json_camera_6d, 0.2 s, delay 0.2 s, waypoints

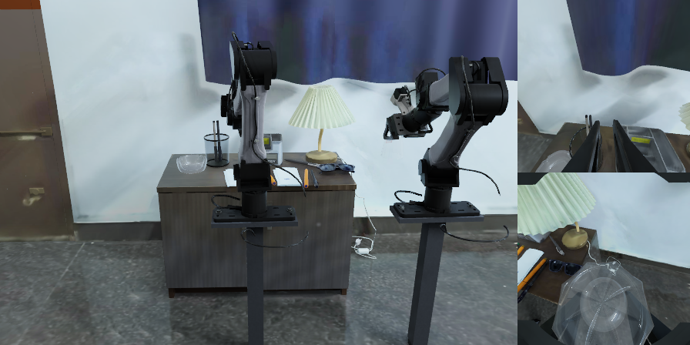R 412 -115 1376, -24 29 93, 96 -10 28, 60. L -74 -225 1436, -16 -34 93, 99 -1 16, 20. Camera 691, -1 -94 -35
{"right": {"position": [0.412, -0.115, 1.376], "rotation": [-0.171, -0.952, 0.253, 0.955, -0.097, 0.280], "gripper": 0.060}, "left": {"position": [-0.074, -0.225, 1.436], "rotation": [0.044, -0.940, -0.338, 0.986, -0.013, 0.165], "gripper": 0.020}}

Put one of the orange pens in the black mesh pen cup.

{"right": {"position": [0.412, -0.115, 1.377], "rotation": [-0.170, -0.953, 0.251, 0.956, -0.098, 0.277], "gripper": 0.049}, "left": {"position": [-0.034, -0.177, 1.422], "rotation": [0.013, -0.994, -0.111, 0.987, -0.005, 0.160], "gripper": 0.021}}
